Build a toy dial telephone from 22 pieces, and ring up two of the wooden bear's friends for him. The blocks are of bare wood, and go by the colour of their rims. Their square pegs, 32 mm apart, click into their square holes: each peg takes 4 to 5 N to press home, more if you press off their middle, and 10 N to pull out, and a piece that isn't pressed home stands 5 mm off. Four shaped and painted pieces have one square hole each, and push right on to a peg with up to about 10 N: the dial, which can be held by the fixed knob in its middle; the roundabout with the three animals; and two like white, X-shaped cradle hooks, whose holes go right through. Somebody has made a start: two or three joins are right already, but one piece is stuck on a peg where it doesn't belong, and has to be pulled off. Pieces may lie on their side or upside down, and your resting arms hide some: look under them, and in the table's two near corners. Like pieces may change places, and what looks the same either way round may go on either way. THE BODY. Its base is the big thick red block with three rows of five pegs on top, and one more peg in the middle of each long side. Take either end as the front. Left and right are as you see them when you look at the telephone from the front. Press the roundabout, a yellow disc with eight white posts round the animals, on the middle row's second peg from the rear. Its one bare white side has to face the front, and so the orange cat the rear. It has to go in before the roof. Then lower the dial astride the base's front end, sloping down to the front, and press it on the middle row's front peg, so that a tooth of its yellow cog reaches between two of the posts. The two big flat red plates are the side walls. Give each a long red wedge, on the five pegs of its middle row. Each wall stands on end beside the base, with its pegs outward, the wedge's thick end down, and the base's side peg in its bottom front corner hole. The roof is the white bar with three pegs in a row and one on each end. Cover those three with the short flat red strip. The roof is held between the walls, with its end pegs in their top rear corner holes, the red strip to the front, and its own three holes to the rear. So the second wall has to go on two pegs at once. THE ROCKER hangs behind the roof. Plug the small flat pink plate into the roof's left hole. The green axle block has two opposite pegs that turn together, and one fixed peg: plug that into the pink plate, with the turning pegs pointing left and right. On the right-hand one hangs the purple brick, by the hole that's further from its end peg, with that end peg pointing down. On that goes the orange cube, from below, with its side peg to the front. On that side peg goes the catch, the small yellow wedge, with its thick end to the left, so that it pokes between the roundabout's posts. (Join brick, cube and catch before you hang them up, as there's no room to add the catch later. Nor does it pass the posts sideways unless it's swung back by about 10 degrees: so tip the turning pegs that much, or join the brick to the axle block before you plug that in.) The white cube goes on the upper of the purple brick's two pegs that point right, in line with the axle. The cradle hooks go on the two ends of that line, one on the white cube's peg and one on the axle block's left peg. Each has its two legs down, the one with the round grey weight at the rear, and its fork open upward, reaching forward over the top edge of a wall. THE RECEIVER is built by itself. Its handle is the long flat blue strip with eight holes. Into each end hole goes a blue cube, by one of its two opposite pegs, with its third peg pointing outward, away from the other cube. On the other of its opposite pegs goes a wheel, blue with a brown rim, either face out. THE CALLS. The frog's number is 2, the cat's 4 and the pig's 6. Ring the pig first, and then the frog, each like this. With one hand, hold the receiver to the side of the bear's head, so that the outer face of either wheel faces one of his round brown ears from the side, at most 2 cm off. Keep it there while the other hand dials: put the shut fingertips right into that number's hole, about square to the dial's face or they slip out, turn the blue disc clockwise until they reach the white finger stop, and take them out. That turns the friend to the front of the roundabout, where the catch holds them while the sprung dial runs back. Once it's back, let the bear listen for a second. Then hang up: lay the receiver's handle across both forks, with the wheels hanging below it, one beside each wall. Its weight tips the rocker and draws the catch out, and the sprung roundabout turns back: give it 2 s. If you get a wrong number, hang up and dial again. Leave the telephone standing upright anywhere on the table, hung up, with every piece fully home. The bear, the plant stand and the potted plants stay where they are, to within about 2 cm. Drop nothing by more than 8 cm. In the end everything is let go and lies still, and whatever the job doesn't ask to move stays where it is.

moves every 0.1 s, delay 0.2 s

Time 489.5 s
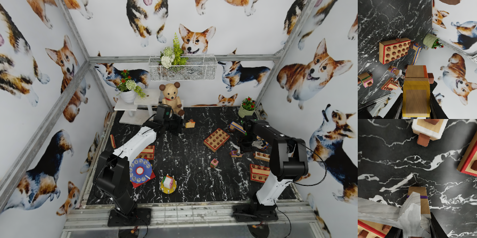C549 R600709368500600504505504400032 L516664387576549543518421559031

R499493499 L519514475516519506490
R499486500 L519516473518520507490
R499473500 L518515474519521506490
R499460501 L517514474520521506490
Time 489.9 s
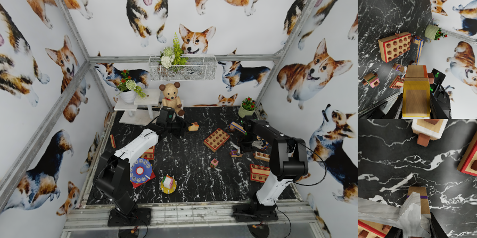C549 R600709368500600504505504400032 L520665383579548539527416548031

R491455501503493502490 L516512474521521505490
R482456497503486504490 L516512473521521505490
R474461491502479507490 L515512472521521504490
R469462491503475508490 L515513471521521504490
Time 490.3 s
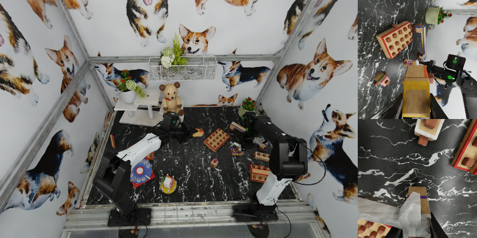C549 R599702369499600501507501400032 L527668374583546530541412523031

R467464491505474510490 L514513470522520503490
R467465491505474510490 L513513470522520503490
R468467490506473510490 L512512470522520502490
R468468490507473511490 L511511471523520502490
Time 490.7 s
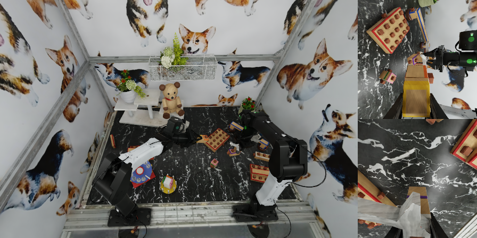C549 R591696367492600497529499404031 L532671365587545522546411498031

R468470489507473511490 L510512470523520501490
R468471489507473512490 L509512469523521501490
R468473489508473512490 L509512469522521500490
R468475488508473513490 L508512469523520499490
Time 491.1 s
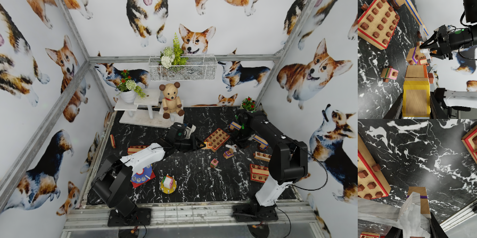C549 R583693364485599494550502413031 L536674357589543515546415475031

R468476487509474513490 L507512468523520499490
R469479485509474513490 L506512467523520499490
R469482483508474513490 L506510468523520498490
R470486481507473513490 L505510467523520497490
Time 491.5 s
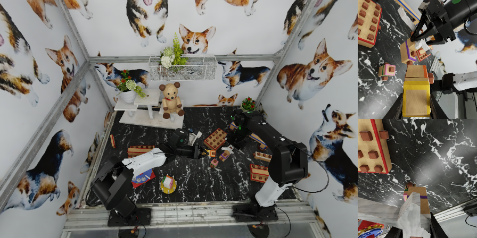C549 R574690361476597491572511431031 L539677346591542505538424447031

R471488480507473514490 L503512466523520497490
R471489479507474515490 L502512466523520496490
R473488481508476514490 L501512467523520496490
R474487483509478514490 L501511467523520495490
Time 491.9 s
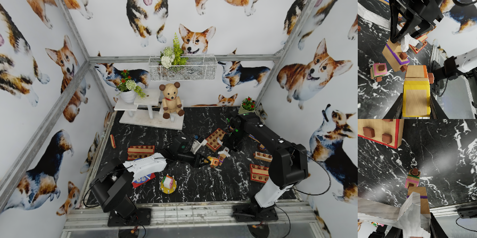C549 R565690356470594486585520452031 L541679336592540497525437427031

R477486486509482513490 L500511467522519495490
R481486487508486512490 L499511469521518495490
R485486491507490510490 L498509476517514495490
R488486491507493508490 L498508480515512495490
